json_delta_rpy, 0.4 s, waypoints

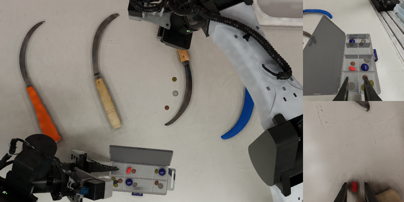R 487 -49 15, 6 37 -93, 98 -21 -2, 25. L 156 63 33, -6 -88 -47, -100 8 -3, 24. Camera 277 0 676, 7 -3 -100, 0 -100 4

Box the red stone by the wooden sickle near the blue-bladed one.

{"right": {"position": {"x": 0.6, "y": -2.6, "z": -1.2}, "rotation": {"roll": -0.9, "pitch": -0.2, "yaw": -0.2}, "grip": 0.02}, "left": {"position": {"x": -1.1, "y": 1.1, "z": -2.0}, "rotation": {"roll": 0.7, "pitch": 0.3, "yaw": 0.3}}}
